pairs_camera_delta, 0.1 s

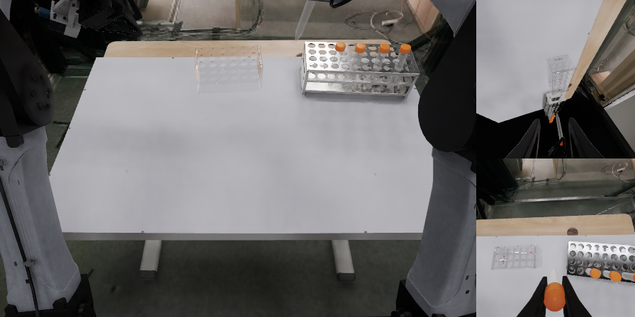R 137 -298 607, -11 -10 99, 99 4 11, 20. L -183 -241 593, 46 24 86, -9 -95 31, 35. Camera 559, 0 -59 -81

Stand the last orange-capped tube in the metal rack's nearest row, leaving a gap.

R: position x=+25 y=+12 z=+13 rotation rx=-7.1 ry=+5.6 rz=-4.6 grip=-20 | L: position x=-7 y=+7 z=+15 rotation rx=-2.4 ry=-0.7 rz=-0.1 grip=+1
